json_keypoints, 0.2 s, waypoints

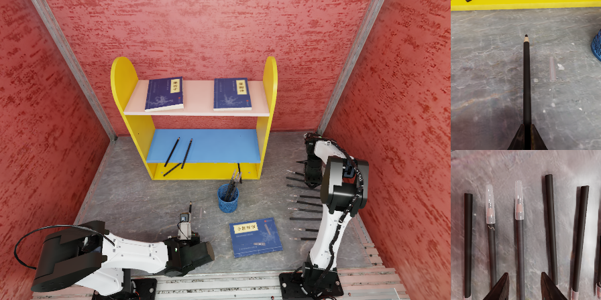R 371 -414 54, -6 -20 -98, -97 24 1, 31. L 182 111 45, 78 1 -62, 0 -100 -2, 7. Camera -125 -22 855, 66 -2 -75, -3 -100 0
{"right": {"points": [378.5, -390.5, 170.9, 396.0, -420.5, 53.2, 346.2, -408.0, 53.8]}, "left": {"points": [87.6, 109.2, 119.4, 181.7, 97.2, 44.7, 181.6, 124.3, 45.2]}}

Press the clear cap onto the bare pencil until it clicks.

{"right": {"points": [374.3, -383.1, 175.7, 387.8, -411.8, 58.1, 346.3, -402.2, 58.7]}, "left": {"points": [86.9, 116.4, 125.2, 181.2, 108.1, 50.7, 181.1, 128.1, 51.1]}}
